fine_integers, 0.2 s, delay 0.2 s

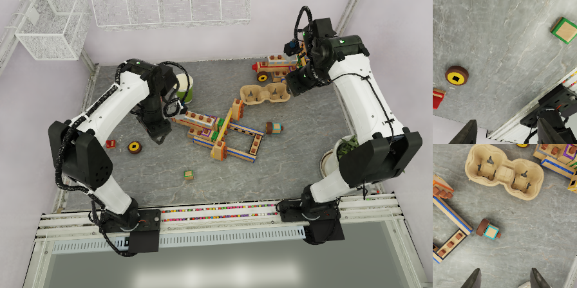R 336 -261 259, 40 6 -92, 36 -93 10, 45. L 234 195 180, -13 14 -98, -83 -56 3, 54. Camera -163 7 844, 47 -1 -88, -6 -100 -2
33568,-26085,25939,29953,5911,6364,4505,23438,19533,18047,-27077,14410,2785,5366

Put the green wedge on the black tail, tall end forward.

33509,-26356,26498,29799,5862,6473,4544,21775,17701,17193,-27612,8823,277,5478
